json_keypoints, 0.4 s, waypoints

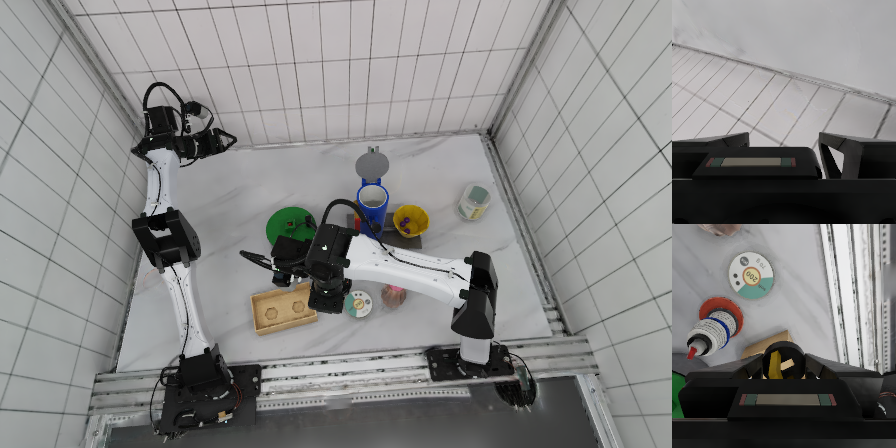R 130 25 179, 1 3 -100, -97 25 0, 40. L 630 295 163, 57 -62 -53, 33 77 -55, 66. Camera -121 13 933, 50 -2 -86, -7 -100 -2
{"right": {"points": [129.2, 21.4, 299.5, 158.8, 17.1, 179.5, 101.2, 32.1, 179.5]}, "left": {"points": [561.2, 370.4, 227.0, 643.9, 328.6, 139.4, 615.6, 262.3, 186.8]}}

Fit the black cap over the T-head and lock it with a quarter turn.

{"right": {"points": [219.0, 20.3, 285.8, 246.2, 28.3, 166.2, 193.8, 17.2, 165.5]}, "left": {"points": [561.2, 370.5, 226.9, 644.0, 328.6, 139.4, 615.6, 262.3, 186.8]}}
